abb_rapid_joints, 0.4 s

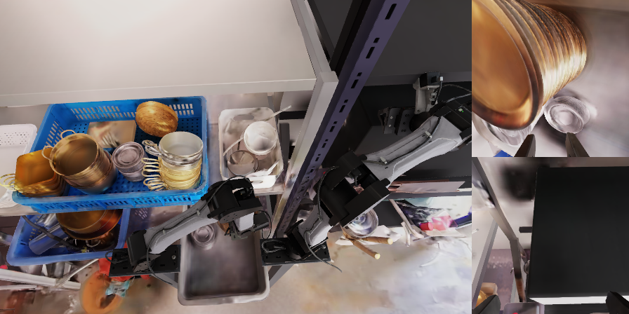R joints -65 90 97 -62 -49 -49, 270 -504 773, 84 -1 -54, -1 -100 1, 92. L joints -71 158 68 2 -25 12, 177 -53 198, 41 12 -91, -91 -8 -42, 28. Camera -175 -36 1307, 53 -3 -85, -7 -100 0
T_ROB_R: MoveAbsJ [-65.3,89.8,96.8,-62.4,-49.0,-49.3], vmax, fine, tool0;
T_ROB_R: g_MoveTo 92.0;
T_ROB_L: MoveAbsJ [-70.9,158.3,68.0,1.7,-24.6,12.3], vmax, fine, tool0;
T_ROB_L: g_MoveTo 28.1;

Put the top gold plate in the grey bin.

T_ROB_L: MoveAbsJ [-69.4,155.0,70.5,0.7,-22.6,15.2], vmax, fine, tool0;
T_ROB_L: g_MoveTo 27.7;
